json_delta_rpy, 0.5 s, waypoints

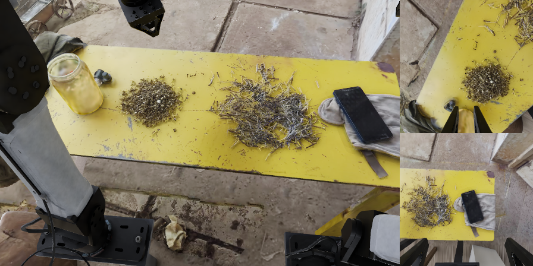R 273 -272 306, 48 0 -88, -1 -100 -1, 95. L 376 157 180, 23 -7 -97, -86 -48 -17, 20. Camera -79 -5 551, 50 9 -86, 10 -99 -5

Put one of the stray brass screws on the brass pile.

{"left": {"position": {"x": 1.3, "y": -72.8, "z": -103.9}, "rotation": {"roll": 4.8, "pitch": 11.0, "yaw": -36.2}, "grip": 0.20}}
